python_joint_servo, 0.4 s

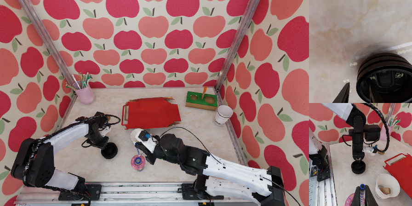R joints 67 50 41 -10 1 0, 134 -2 262, 38 86 -33, 91 -40 0, 6. L joints -17 85 51 -56 1 0, 222 232 51, 0 -1 -100, -31 -95 1, 29. Camera -139 -82 861, 65 1 -76, -1 -100 -2
right.servo_j([1.169, 0.869, 0.714, -0.175, 0.011, -0.002])
right.gripper.move(0.006)
left.servo_j([-0.303, 1.480, 0.889, -0.977, 0.016, 0.002])
left.gripper.move(0.029)

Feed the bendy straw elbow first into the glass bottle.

right.servo_j([1.168, 0.879, 0.797, -0.235, -0.023, -0.023])
right.gripper.move(0.000)
